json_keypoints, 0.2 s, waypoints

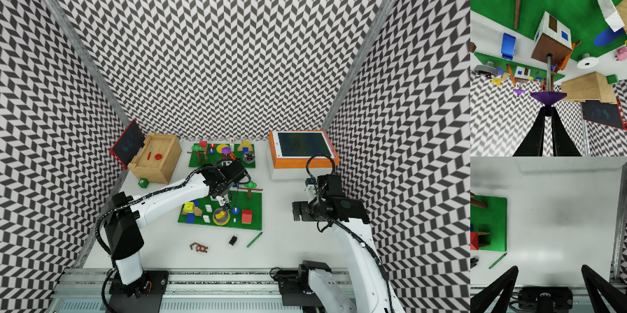R 208 -321 155, 35 0 -94, 0 -100 0, 90. L 343 38 168, 61 24 -76, -40 91 -4, 8. Camera -47 -54 795, 64 1 -77, 0 -100 -1
{"right": {"points": [165.6, -320.4, 267.4, 207.8, -265.6, 154.9, 207.8, -376.0, 155.2]}, "left": {"points": [269.3, 10.2, 258.6, 337.0, 51.4, 167.4, 348.4, 25.5, 168.5]}}

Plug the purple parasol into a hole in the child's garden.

{"right": {"points": [165.6, -320.5, 267.4, 207.7, -265.6, 154.8, 207.7, -375.9, 155.1]}, "left": {"points": [271.9, 7.2, 244.5, 339.4, 47.2, 153.2, 347.5, 28.8, 153.3]}}
